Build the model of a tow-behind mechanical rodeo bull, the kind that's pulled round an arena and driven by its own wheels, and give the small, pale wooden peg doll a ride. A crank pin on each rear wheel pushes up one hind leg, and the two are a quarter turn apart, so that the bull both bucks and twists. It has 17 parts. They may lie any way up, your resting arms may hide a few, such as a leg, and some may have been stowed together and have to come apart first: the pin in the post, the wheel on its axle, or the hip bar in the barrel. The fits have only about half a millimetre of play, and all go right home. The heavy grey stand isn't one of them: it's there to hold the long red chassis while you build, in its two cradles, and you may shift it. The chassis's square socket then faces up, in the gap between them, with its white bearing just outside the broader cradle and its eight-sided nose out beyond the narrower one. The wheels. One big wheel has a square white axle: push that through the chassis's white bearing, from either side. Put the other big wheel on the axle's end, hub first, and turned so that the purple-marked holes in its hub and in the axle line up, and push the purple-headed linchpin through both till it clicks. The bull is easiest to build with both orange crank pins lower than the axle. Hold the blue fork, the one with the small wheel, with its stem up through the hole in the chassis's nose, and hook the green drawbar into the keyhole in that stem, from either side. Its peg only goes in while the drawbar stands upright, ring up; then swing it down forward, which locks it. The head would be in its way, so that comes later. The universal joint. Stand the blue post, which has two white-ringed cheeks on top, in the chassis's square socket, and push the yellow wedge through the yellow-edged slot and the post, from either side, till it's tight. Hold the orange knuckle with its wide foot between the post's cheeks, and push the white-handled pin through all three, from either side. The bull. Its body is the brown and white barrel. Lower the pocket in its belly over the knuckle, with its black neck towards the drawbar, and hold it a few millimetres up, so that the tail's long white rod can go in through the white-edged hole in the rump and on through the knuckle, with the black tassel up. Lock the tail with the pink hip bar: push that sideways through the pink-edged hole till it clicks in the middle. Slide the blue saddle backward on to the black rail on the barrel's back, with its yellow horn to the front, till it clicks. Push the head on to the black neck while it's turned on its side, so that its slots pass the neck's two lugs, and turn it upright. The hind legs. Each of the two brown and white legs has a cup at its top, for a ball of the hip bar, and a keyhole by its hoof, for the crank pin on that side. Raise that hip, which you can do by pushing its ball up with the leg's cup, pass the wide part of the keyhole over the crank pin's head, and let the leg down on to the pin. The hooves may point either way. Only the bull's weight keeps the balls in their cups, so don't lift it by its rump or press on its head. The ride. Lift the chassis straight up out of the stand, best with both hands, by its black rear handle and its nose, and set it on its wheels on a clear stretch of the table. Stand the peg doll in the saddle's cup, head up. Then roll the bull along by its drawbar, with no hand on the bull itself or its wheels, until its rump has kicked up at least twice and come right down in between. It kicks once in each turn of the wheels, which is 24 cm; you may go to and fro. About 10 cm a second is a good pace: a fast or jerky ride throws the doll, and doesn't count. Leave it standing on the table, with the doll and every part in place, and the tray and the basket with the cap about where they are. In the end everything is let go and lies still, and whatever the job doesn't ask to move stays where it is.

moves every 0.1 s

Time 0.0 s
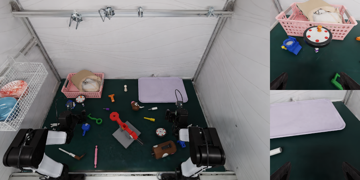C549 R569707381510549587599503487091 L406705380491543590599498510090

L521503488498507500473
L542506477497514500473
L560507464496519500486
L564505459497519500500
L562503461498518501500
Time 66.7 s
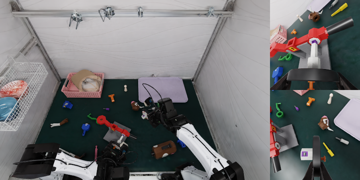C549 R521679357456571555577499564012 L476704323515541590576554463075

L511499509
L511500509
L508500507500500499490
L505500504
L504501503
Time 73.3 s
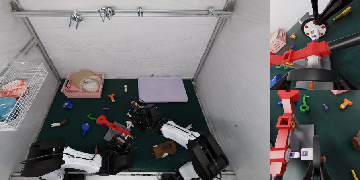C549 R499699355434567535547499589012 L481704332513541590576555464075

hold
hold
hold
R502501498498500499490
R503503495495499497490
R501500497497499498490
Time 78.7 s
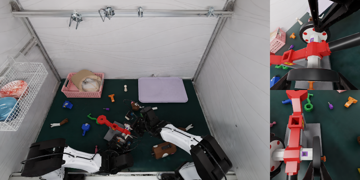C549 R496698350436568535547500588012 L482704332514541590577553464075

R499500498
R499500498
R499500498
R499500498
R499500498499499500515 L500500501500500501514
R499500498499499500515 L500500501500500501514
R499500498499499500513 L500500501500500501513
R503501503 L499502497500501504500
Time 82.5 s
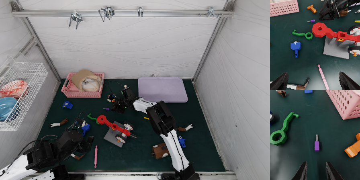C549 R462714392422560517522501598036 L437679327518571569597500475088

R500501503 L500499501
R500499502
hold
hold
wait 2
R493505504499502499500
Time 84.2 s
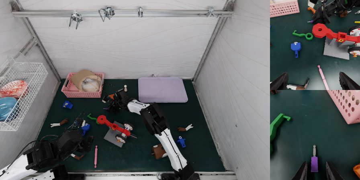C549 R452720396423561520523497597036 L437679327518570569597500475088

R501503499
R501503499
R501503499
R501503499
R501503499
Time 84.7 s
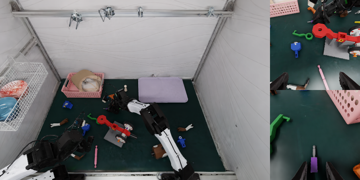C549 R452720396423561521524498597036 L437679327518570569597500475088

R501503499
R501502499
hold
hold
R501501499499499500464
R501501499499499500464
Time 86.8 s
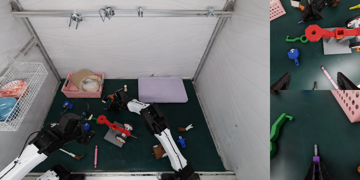C549 R452721395424562517523501597010 L439681337527580553584507447080

R505471507505502500491 L520507527487545512500
R507465509506502500491 L517507522486541512500
R509459511508503500491 L511507518484539512500
R514448515512504499491 L507508516483538512500
R517436520517505499491 L506509513480538513500
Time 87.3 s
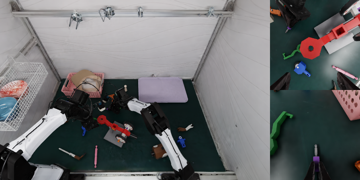C549 R454718395426565518523500597010 L444683353527593524551507414080

R527418526524507497491 L505508510483530511500
R537407528528509494491 L504507509487522508500
R543404524529510493491 L503507504493510503500
R546406519529510492491 L504507504497502499500
R548414510527509490491 L502508498497500499500
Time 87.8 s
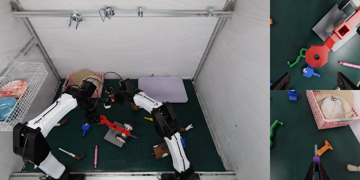C549 R466691402433562541529472591010 L447685360523597512533504406080

R549421505525509488491 L502507496496500499500
R552426499524509486491 L501508494495500499500
R555428494524509484491 L500508493494500499500
R560432487524509480491 L500508493494500499500
R563434481524509478491 L500508493494500499500
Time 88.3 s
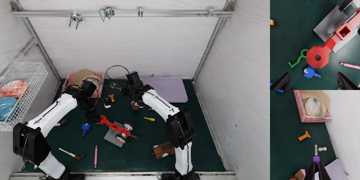C549 R482668399448561560527445579010 L447685360523596513533505406080

R565442471522507471491 L501508493494500499500
R566449462520505465491 L501508493494500499500
R559466454515501460491 L501507493495501499500
R551482448511497457491 L501505493496501499500
R535501450505492459491 L500503494497500499500
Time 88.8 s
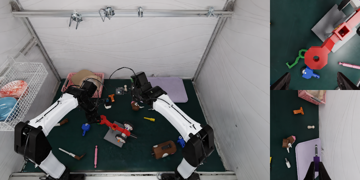C549 R500655383473565571498426568010 L448686359523597510533502406080

R525512454501490461491 L500502496
R515519460498488463491 L500501498
R510520461497486465491
R506522464496485467491
R503525467495485467491
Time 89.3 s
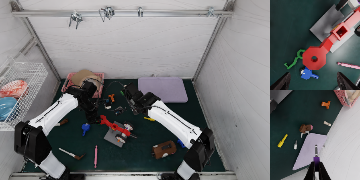C549 R500664367490578561454442567010 L448686359524597509532501405080

R500528469494484467491
R498527469494483468491
R498522470494482470491
R499518470494481471491
R498516473496483473491
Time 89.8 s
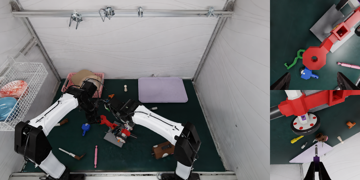C549 R495678354506587549424472559010 L448686359524597509533501405080

R497515475496484476491
R498509483499488483491
R499504490501492488491
R500499497503495493491
R498499499504496495491
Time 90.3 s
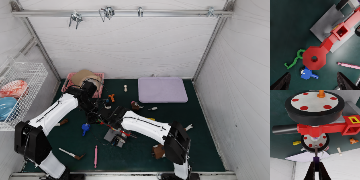C549 R490686346516588544412492546010 L448686359524597509533501406080

R499500500504497497491
R499501501504497498491
R500501502504498498491
R501503502504499498491
R505503501503499497491
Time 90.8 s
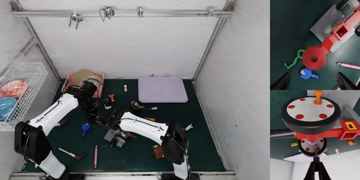C549 R488688346515588545411492544010 L448686359524597509533501406080

R507501500502499496491
R508499500503499497491
R508498500503499497491
R508498500503500497491
R507497501503499497491
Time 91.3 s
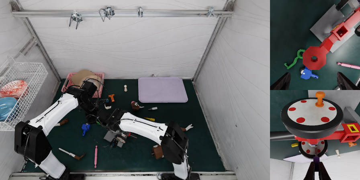C549 R488689346516588545411493544010 L448686359524597509533501406080

R507496501503499497491
R507496501503500497491
R506496501503500498491
R505496500
R504496500
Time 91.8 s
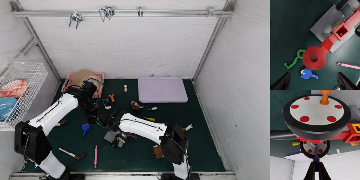C549 R489690346518587546410495544010 L448686359524597509533501406080

R502495500
R500494500
R500494500
R500495499
R500497499
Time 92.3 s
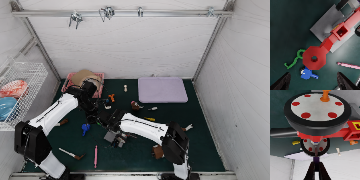C549 R490688346518586547410494544010 L448686359524597509533501406080

hold
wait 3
L504510507503501500500
L509521514505501500500
L511530512504501500500
L512533511503500499500
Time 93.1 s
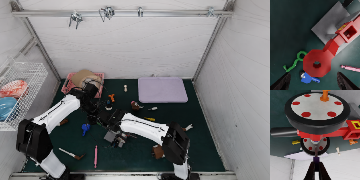C549 R490688346517586548410494544010 L448693360523597509533501406080

L511524505502501499500
L508515502501501499500
L506507501
L505505499
L504504497
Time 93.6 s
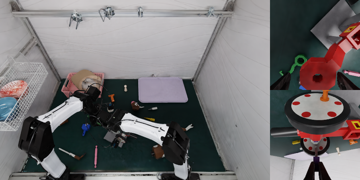C549 R490688346517586548410494544010 L449698361523597509533501406080

L504503496500502500500
L504501498
L504501498
L504501499500502500460
L504500499500502499460
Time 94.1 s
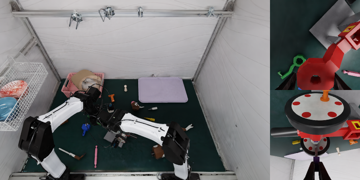C549 R490688346517586548410494544010 L450699360523597508533500406061

L503501499500501500460
L501500502502501500460
L501501502502501500460
L501501502502501500460
L501501502
L501500502
L501500502
L501500502
L502500502
L502500501
L502500501
L502500501
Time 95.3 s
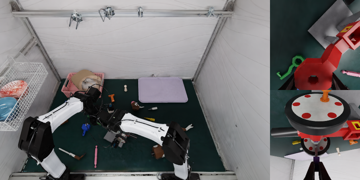C549 R490688346517586547410494544010 L450699359523597508533499405054

L502500501
L502500501
L502500501
L502500501
L502500501
R503502500499501496491 L502500501
R506503499499503493491 L502500501
R500505500499502495491 L502500501
R493504504501501499491 L502500501
R493500505 L502500501
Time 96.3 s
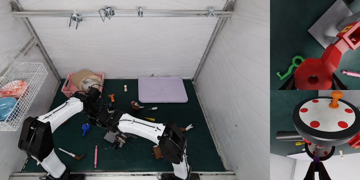C549 R491691344523587545411500545010 L450699359523597508533500405054

R494497505502500501491 L502500501
R494496505 L502500501
R494496505 L502500501
R495496505 L502500501
R495497505 L502500501
R496498504 L502500501
R498499503 L502500501
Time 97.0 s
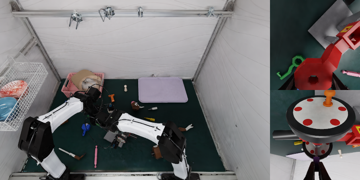C549 R490690345522586545411499545010 L450699359523597508533500405054

R499499502 L502500501
L502500501
L502500501
L502500501
L502500501
L502500501
L502500501
R498502501501500501491 L502500501
R496504502501500502491 L502500501
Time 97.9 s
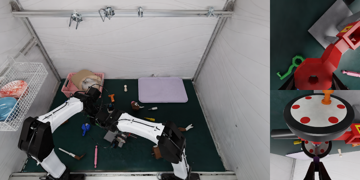C549 R490690346522586546411498545010 L450699359523597508533500405054

R497504501 L502500501
R500504499500500500491 L502500501
R502505499 L502500501
R502505499 L502500501
R503506499 L502500501
R503508499 L502500501
R503507499 L502500501
R503507498 L502500501
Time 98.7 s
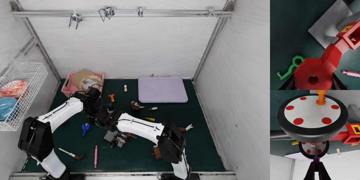C549 R488690346520586547411496545010 L450699359523597508532500405054

R504507498 L502500501
R504507498 L502500501
R504507498 L502500501
R504506498 L502500501
R503505498 L502500501
R503505498 L502500501
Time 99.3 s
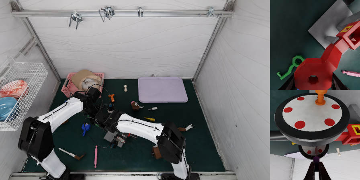C549 R488690347520585549411496544010 L450699359523597508532500405054

R504505497 L502500501
R504504497 L502500501
R505503496497500498491 L502500501
R506502495497500498491 L502500501
R506501495497500498491 L502500501
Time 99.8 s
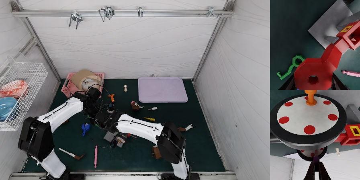C549 R488691347519585549411494545010 L450699359523597508532500405054

R506501496497500498491 L502500501
R506501495497500498491 L502500501
R506501495497500498491 L502500501
R507501495497500497491 L502500501
R508500495496500496491 L502500501
R507499495497500496491 L502500501
R506499496497500496491 L502500501
R506498496497500496491 L502500501
R506498496497500497491 L502500501
R500496502
R495495505 L502500501
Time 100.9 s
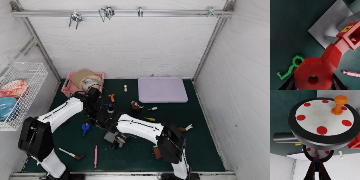C549 R490692345523586545411500545010 L450699359523597508532500405054

R495494505 L501500501
R496493504 L501500501
R495492504 L502500501
R495491505502500502491 L501500501
R495491505503500502491
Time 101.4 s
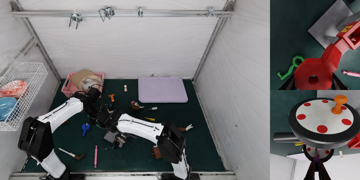C549 R490692345523587544411500545010 L450699359523597508532500405054

R495491505503499502491
R495491505503499502491
R495491505503499502491
R495491505503499502491
R495491505503499502491
R495491505503499502491
R493493505503499502491
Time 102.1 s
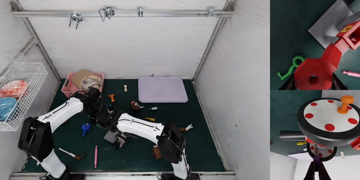C549 R492691344525587543411503545010 L450699359523597508532500405054

R489495507505500505491
R489496508505500505491
R491498507504500504491
R493499506504500503491
R495499505503500502491
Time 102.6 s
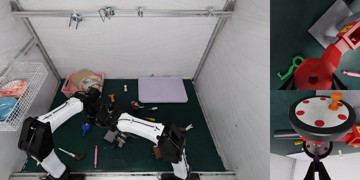C549 R490690345522587545411500545010 L450699359523597508532500405054

R497499503
R499500502
hold
hold
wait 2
R499500500500501504491
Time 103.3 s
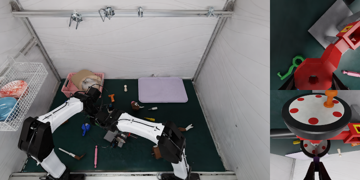C549 R489689346521586546411498545010 L450699359523597508532500405054

R497499501500501508491
R495497502505501517491
R495495503509500525491
R499492501511500529491
R500491500512500530491
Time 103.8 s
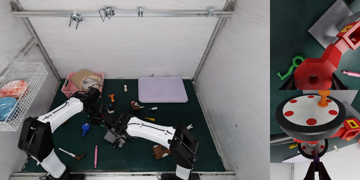C549 R490690346508585553412480544010 L450699359523597508532500405054

R498493500512500529491
R497496500512500528491
R496496501512499528491
R497495501511499528491
R497496500509499525491
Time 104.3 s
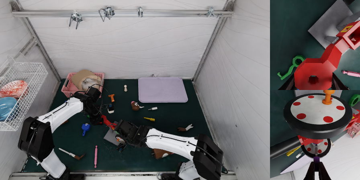C549 R495691343484575565423450539010 L450699359523597508532500405054

R497497500508499522491
R497499500506499517491
R499501500504499512491
R499500500502500508491
R500501499500500504491
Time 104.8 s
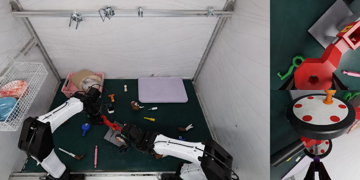C549 R496693342476569568429440536010 L450699359523597508532500405054

R500501499500500503491
R500501499500499503491
R500501499500499503491
R500501499500500503491
R500500499
R500500498
R499499498
R496497498500499503491
R495497499
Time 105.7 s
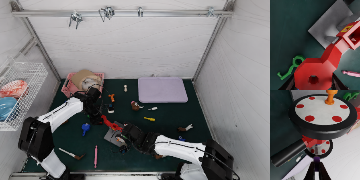C549 R497693342475569568429439536010 L450699359523597508532500405054

R496497499
R496498499
R497498499
R497498499
R497498499
R497498500
R498498500
R499498500
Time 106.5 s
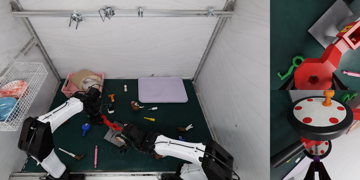C549 R496693342474568568430438535010 L450699359523597508532500405054

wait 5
R499500501
R498500502
R498500503
R498500503500501501491
R498501503
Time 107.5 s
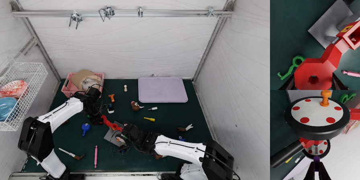C549 R496692342473568568430437535010 L450699359523597508532500405054

R498501503
R499502502
R500504502
R500504502
R500504502
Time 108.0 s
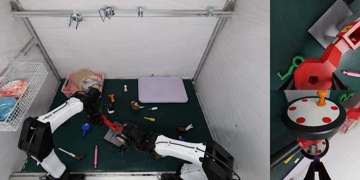C549 R495692342472567569431436535010 L450699359523597508532500405054

R501505501
R501505501
R501505501
R501504501
R501503500
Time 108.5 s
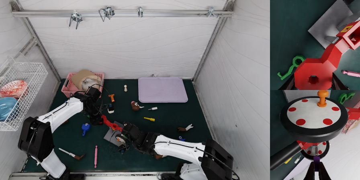C549 R495692342473567569431436535010 L450699359523597508532500405054

R501503500
R501503500
R501503500
R501503500
R501503500
R501503499
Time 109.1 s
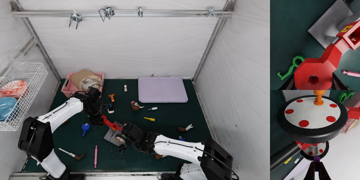C549 R495692343473567569432436535010 L450699359523597508532500405054

R502503498
R502502498
R501500498
R501499499
R502499499
R505501498499500492491
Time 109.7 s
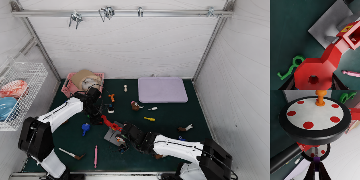C549 R495693343473568569431437536010 L450699359523597508532500405054

R508503498498501485491
R506503497495500482491
R504503498494500482491
R504502498493500483491
R504502498494499484491
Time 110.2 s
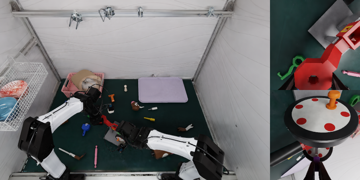C549 R495693343484576563423451540010 L450699359523597508532500405054

R503502498494499485491
R502501499495499487491
R500501500497499490491
R498501501499499493491
R496501502500499496491
